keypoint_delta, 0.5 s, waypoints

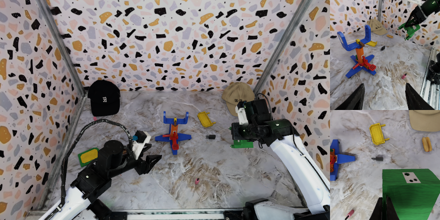R 318 635 431, -5 84 53, 100 2 6, 5. L -28 625 327, 78 33 53, 60 -18 -78, 61. Camera 867, 2 76 65, 100 -3 0

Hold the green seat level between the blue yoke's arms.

R459477490474447551463456550 L499488503501481516489479519
